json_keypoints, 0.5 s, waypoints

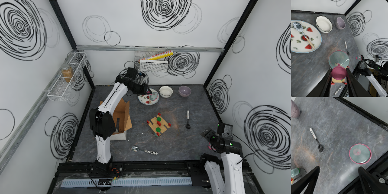R 146 -351 134, 49 -18 -85, -71 -66 -26, 90. L 419 38 264, 22 -73 -65, -42 -67 61, 34. Camera -138 82 884, 64 -3 -77, -2 -100 2
{"right": {"points": [87.5, -329.3, 236.3, 185.2, -315.3, 148.7, 107.7, -387.5, 119.6]}, "left": {"points": [392.3, 125.7, 341.2, 407.4, 20.1, 280.0, 430.1, 56.1, 247.2]}}

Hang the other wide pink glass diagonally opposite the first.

{"right": {"points": [67.7, -338.3, 215.8, 149.5, -349.7, 112.6, 64.2, -420.9, 112.6]}, "left": {"points": [378.7, 105.1, 314.1, 384.8, 43.9, 208.8, 412.0, 76.3, 200.4]}}
